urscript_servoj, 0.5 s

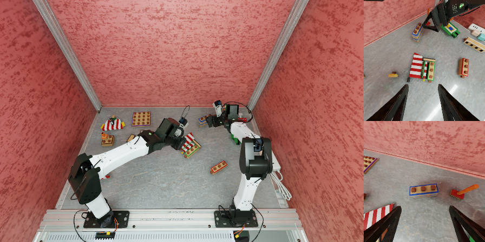R joints 0 111 79 -9 -20 -12, 532 -247 127, 71 34 -61, 39 -92 -6, 91. L joints -47 99 82 -28 -4 -5, 337 -42 190, 53 -47 -71, -66 -75 1, 57. Camera -122 -36 893, 63 -1 -77, -1 -100 1
servoj([-0.0085, 1.9434, 1.3849, -0.1489, -0.3539, -0.2062]) # right
rq_move(3) # right
servoj([-0.8239, 1.7327, 1.4384, -0.4966, -0.0652, -0.0815]) # left
rq_move(97) # left

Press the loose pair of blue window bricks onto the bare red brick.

servoj([0.0126, 2.0612, 1.4567, -0.0549, -0.3887, -0.2622]) # right
rq_move(1) # right
servoj([-0.6759, 1.5975, 1.4671, -0.6967, -0.0317, -0.0783]) # left
rq_move(96) # left
